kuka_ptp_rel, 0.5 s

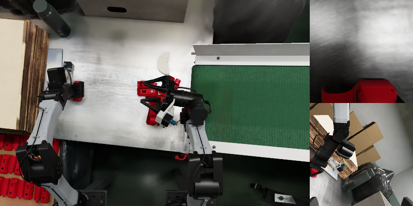R joints 2 117 64 86 -78 -25, 422 -51 267, 14 98 12, 51 -17 84, 94. L joints 6 126 90 -34 0 8, 492 281 16, 35 3 -94, -4 -100 -5, 70. Camera 286 -92 1083, 12 1 -99, 0 -100 -1

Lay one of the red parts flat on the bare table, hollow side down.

R: GRIP(94.2)
L: PTP_REL {A1 0.10, A2 0.05, A3 0.22, A4 -0.19, A5 -0.36, A6 -0.03}
L: GRIP(86.4)
